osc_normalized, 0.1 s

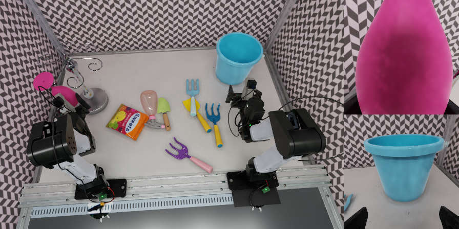R 373 -308 124, 99 -8 -13, -9 -100 -2, 93. L 346 438 138, 89 46 -3, 46 -87 18, 81. Camera -154 23 874, 48 -2 -88, -6 -100 -1

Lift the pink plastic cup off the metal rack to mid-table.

[0.000, 0.000, 0.000, 0.000, 0.000, 0.000, -1.00, 0.000, 0.000, 0.000, 0.000, 0.000, 0.000, -0.56]
